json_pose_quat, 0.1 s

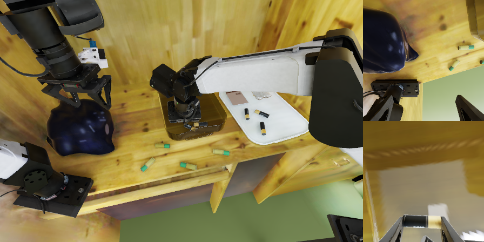R 293 82 20, 38 14 -91, 23 -97 -5, 49. L 159 279 201, -1 0 -100, -1 -100 0, 85. Camera -77 -5 439, 64 17 -75, 17 -98 -7
{"right": {"position": [0.293, 0.082, 0.020], "rotation": [0.051, -0.972, -0.108, -0.202], "gripper": 0.049}, "left": {"position": [0.159, 0.279, 0.201], "rotation": [0.001, 1.000, -0.003, -0.003], "gripper": 0.085}}

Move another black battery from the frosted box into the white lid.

{"right": {"position": [0.294, 0.077, 0.046], "rotation": [0.050, -0.972, -0.103, -0.204], "gripper": 0.038}, "left": {"position": [0.159, 0.280, 0.201]}}
